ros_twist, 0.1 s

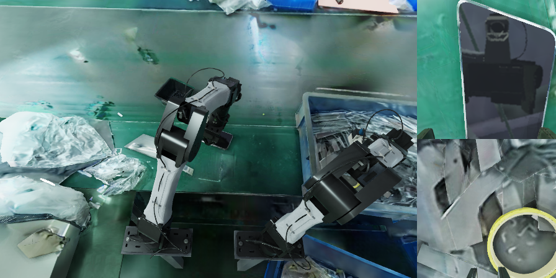R 243 -426 76, 33 -4 -94, -20 -98 -3, 18. L 379 15 40, -2 15 -99, 93 -35 -7, 84. Camera -132 13 835, 52 2 -85, 4 -100 0

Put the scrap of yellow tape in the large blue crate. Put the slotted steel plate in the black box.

right_twist: {linear: {x: 0.004, y: -0.003, z: 0.147}, angular: {x: 0.00, y: 0.00, z: 0.00}}
right_gripper: {position: 0.017}
left_twist: {linear: {x: -0.133, y: 0.063, z: 0.055}, angular: {x: 0.07, y: -0.07, z: -0.06}}
left_gripper: {position: 0.084}
